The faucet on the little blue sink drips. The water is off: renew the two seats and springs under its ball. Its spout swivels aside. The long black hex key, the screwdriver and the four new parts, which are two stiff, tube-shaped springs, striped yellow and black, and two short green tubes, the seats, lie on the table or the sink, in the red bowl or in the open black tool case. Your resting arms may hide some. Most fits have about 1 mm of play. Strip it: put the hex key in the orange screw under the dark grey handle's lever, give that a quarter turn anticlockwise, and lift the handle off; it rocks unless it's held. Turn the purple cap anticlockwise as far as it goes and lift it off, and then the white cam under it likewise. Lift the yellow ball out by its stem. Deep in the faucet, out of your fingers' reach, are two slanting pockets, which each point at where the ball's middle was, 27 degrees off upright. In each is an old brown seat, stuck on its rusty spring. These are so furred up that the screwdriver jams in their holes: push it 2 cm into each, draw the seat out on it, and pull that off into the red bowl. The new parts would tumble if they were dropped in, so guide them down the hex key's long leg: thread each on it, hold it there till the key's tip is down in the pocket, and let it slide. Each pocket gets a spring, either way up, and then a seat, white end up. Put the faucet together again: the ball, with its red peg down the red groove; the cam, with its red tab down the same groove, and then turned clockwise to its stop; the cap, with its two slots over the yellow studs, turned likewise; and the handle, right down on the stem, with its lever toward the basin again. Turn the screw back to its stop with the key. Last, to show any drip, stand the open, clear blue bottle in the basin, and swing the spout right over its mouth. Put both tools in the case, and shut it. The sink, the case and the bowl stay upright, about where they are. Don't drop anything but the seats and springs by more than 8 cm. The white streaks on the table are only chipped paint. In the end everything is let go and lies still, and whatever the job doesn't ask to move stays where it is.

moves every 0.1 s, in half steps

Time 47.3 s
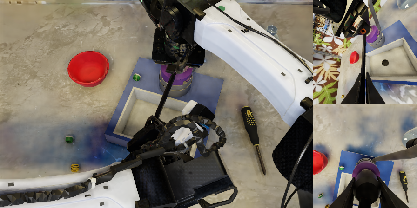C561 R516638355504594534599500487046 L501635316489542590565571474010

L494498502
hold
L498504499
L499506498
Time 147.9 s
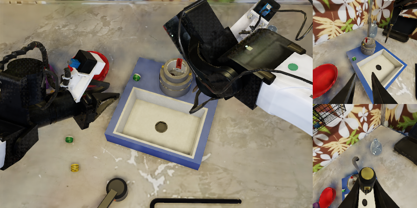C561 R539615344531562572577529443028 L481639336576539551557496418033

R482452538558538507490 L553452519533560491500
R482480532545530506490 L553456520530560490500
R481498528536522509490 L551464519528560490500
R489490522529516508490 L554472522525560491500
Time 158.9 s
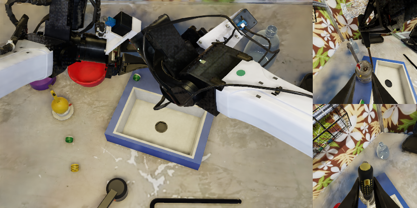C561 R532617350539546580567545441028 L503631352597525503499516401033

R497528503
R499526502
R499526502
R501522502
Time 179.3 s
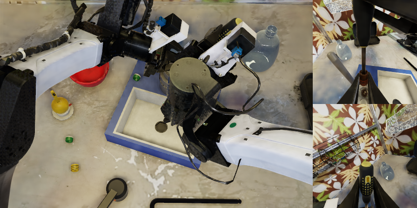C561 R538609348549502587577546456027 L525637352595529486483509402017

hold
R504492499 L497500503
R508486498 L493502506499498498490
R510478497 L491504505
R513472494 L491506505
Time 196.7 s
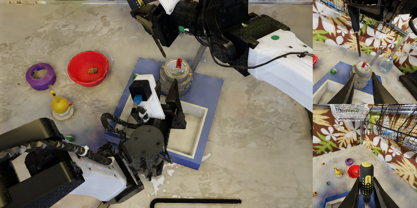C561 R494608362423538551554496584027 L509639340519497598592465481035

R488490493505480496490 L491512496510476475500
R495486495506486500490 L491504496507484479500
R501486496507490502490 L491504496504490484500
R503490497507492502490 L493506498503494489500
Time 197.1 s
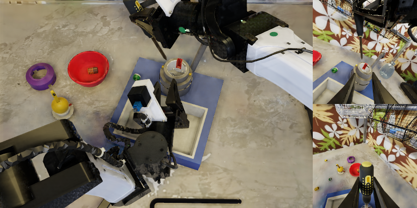C561 R493610362421540547550495587027 L508639340511493599591460487035

R505496496507494502490 L497510497502496491500
R505502495507494502490 L499512498500496494500
R505498496507494502490 L499514498500498494500
R501484498509494504490 L501514498
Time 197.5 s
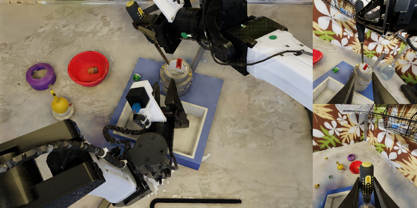C561 R494614361422542546549496587027 L507640340509492599590458489035

R500474500512496505490 L499508498
R498474499510496506490
R499476498509496504490
R498474499509496504490
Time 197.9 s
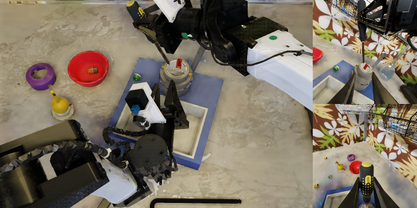C561 R495614361421541546549496587027 L507640339508492599589456489035

R498472499509496504490
R499474498507496504490
R499476498507496504490
R499478498505498503490
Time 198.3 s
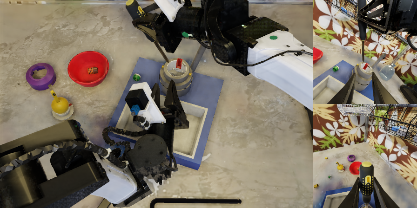C561 R494613361420540545547495588027 L507640339508492599589456489035

R500482500
R501484498
R501484498
R501486498
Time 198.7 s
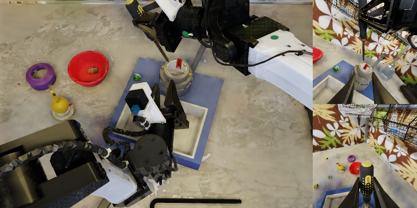C561 R494612361420539546547494588027 L507640339508492599589456489035

R500488500
R500494500
hold
hold
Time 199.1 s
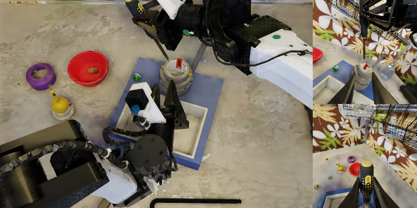C561 R494610361420538546547493588027 L507640339508492599589456489035

hold
R504512499
R510522497
R513532496
R517540495
R513536494
R509532495
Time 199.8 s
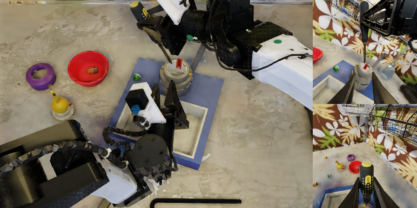C561 R497614361420539546548494588027 L507640339508492599589456489035

R509526493
R510528493
R509524493
R509524495
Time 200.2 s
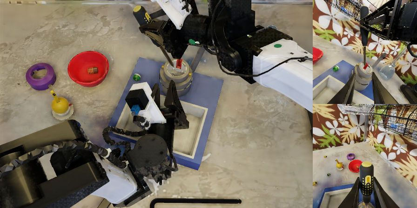C561 R498616360420538546548494588027 L507640339508492599589456489035

R507524494
R509528493
R509530493
R507524494
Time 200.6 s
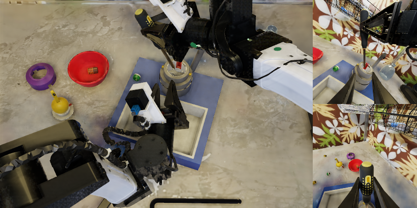C561 R498618360420538546548494588027 L507640339509492599589456489035

R505518496
R505514495
R505514495
R505516495
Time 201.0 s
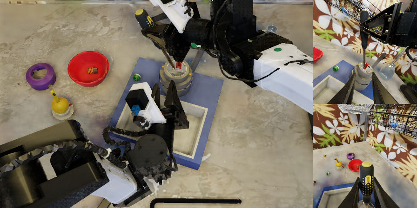C561 R499618360420538546548493588027 L507640339509492599589456489035

R503518495
R503516495
R501510498
hold
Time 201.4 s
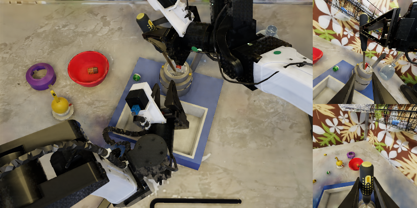C561 R499620359420538546547494588027 L507640339509492599589456489035

hold
hold
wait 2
R504506499
R506512498
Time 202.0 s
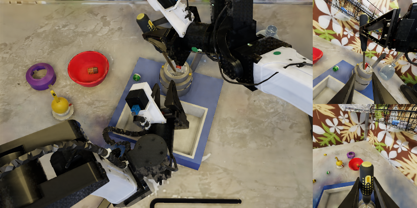C561 R499620359420538546547494588027 L507640339509492599589456489035

R506512498
R506510498
R504508499
R504506499
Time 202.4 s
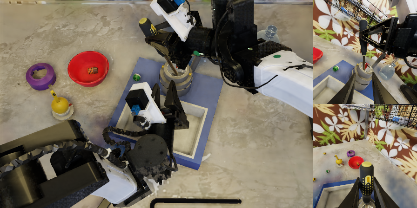C561 R500623359420539546547494588027 L507640339509492599589456489035

R506508498
R506508498
R506508498
R504508499
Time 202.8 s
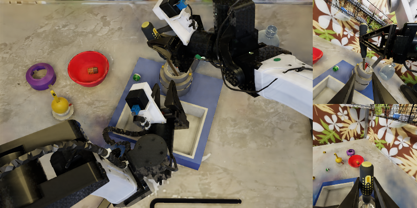C561 R501625359420539546548494588027 L507640339509492599589456489035

R504508499
R504506499
R506508498
R506508498
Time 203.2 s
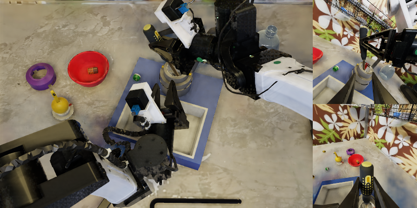C561 R502627358420539546548494588027 L507640339509492599589456489035

R504508499
R504508499
R504510499
R506510498
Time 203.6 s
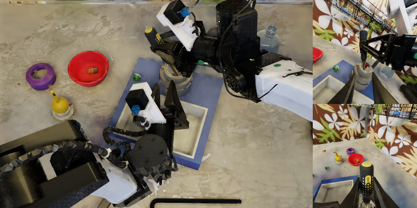C561 R503628358420538546547494588028 L507640339509492599589456489035

R506514498
R508518500
R508520500
R507520502
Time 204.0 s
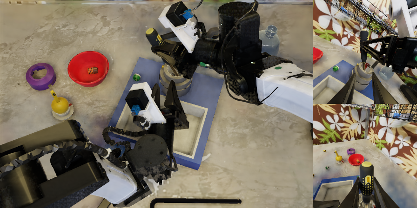C561 R503628357419536546546493588028 L507640339509492599589456489035

R507518502
R505516503
R505516503
R505516503
R505516503
R505514503
R503514503
R503512503
R502512501
R502512501
R501510502
R501510502
R501508502
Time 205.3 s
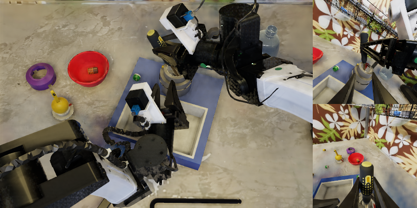C561 R504629357419537546547493588028 L507640339509492599589456489035

R501508502
R500506500
hold
hold
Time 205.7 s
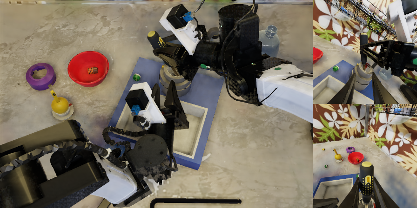C561 R504631357420538546547494588028 L507640339509492599589456489035

hold
R487476499502500501490
R477454500
R473446501
R474436503505500505490
R474438503504500505490
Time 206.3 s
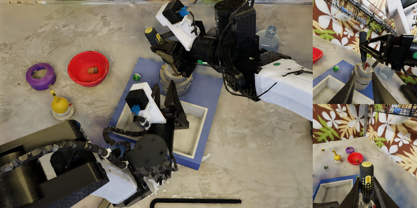C561 R503629358421541546548494587028 L507640339509492599589456489035

R472444504
R466426505504498505490
R460414505504498507490
R458410505504496507490
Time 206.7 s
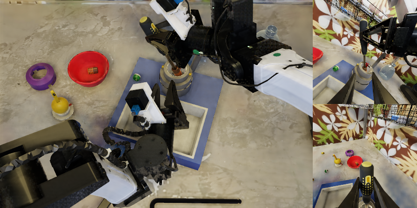C561 R500621360421540547549493587028 L507640339509492599589456489035

R459418501504496505490
R461428501
R463432500
R470446498
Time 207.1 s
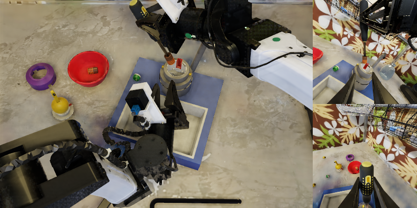C561 R496612362421539547548492587028 L507640339509492599589456489035

R479460493
R485474492
R485476492502496506490
R484472494504496507490
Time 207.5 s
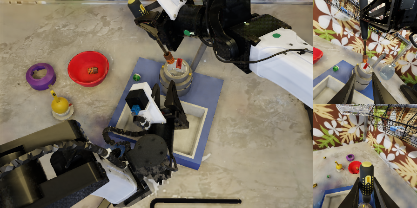C561 R495612362422541547548493587028 L507640339509492599589456489035

R484470494504496507490
R484470494504496507490
R486472495504496505490
R493480498504496505490
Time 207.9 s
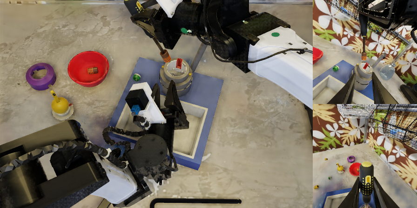C561 R494609361420539546548493588028 L507640339509492599589456489035

R498488499
hold
hold
hold
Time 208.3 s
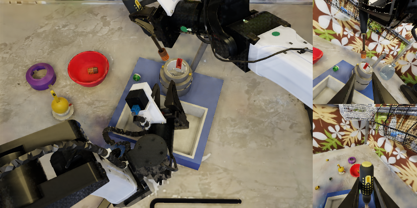C561 R493608361419538545547494588028 L507640339509492599589456489035

hold
R502502501
R502504501
R502504499
R502504499
R502504499
R502506499
R502506499
R501504498
R499504498
R500502500
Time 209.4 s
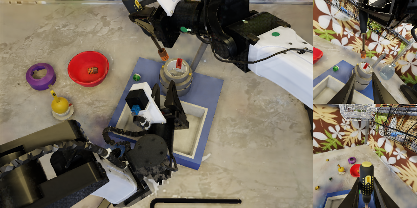C561 R493608361419537545546493588028 L507640339509492599589456489035

R502502499
hold
L496494524
L492486548
L493480564500498500500
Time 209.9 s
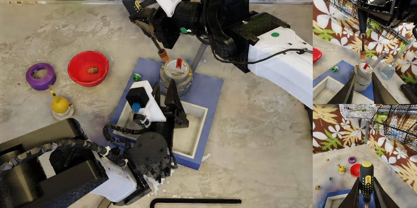C561 R493609361419538545546494588028 L507640342509492599590457488035

L493472571
L499474556
L506482544
L506484538
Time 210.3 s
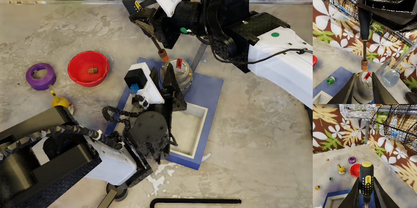C561 R493609361419538545546494588028 L506638350508492599590457489035

L504484536
L501486533
L500490531
L500492529
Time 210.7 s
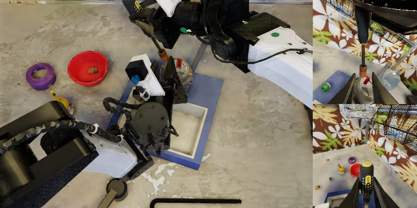C561 R493609361419538545546494588028 L507637353509492599589457489035

L500492529
L500496531
L501498527
L500502521
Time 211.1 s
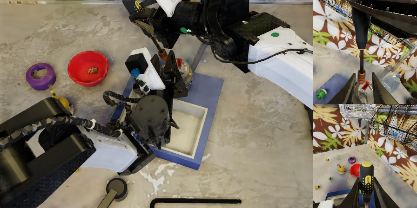C561 R493609361419538545546494588028 L507635356509491599589456488035

L500506515
L499508513
L497508513
L497506513
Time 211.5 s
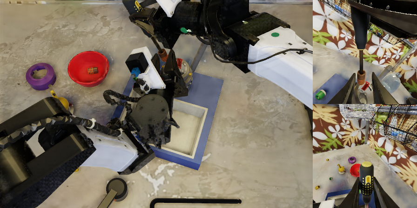C561 R493609361419538545546494588028 L507635356509491599589456488035

L497508513
L500508508
L501506504
hold
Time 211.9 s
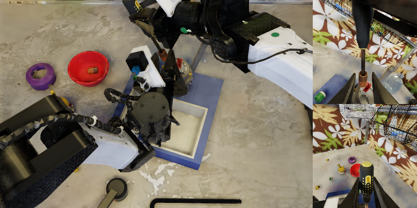C561 R493609361419538545546494588028 L507636357508492599589457489035

hold
hold
L500498500500500500465
L500498500500500500465
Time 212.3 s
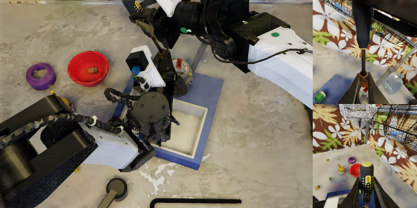C561 R493609361419538545546494588028 L507636357508492599589457489017

L499498498500500500484
L501498498502500499484
L501498498502500499484
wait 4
R496492501 L505500496
R492484502 L507502494500502500490
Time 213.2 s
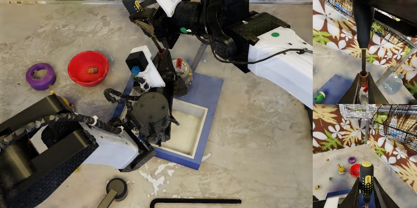C561 R493609361419538545547494588027 L507636358508492599589456489017

R491476505 L507504496
R489470505 L505506496
R485468506 L505512496
R483472507 L505520496
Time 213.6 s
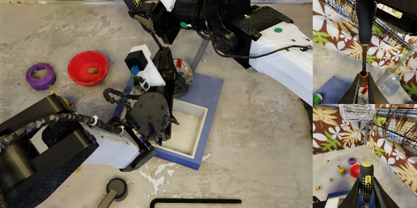C561 R493605361419538546547493588027 L507634358508489599588454488017

R483478507 L505524496495500505490
R484484509 L505528496494500508490
R486496508 L505522496495500505490
R483506507495500495490 L503514495
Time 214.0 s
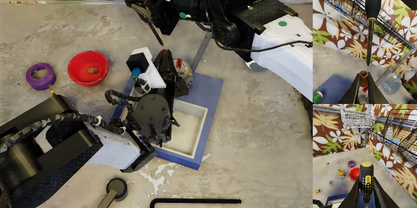C561 R492599361419535547547491588027 L508637358509490599588455488017

R485516506493500496490 L503510495
R487522506493500496490 L503510495
R490528507493500496490 L503508495
R490528507493500496490 L503508495
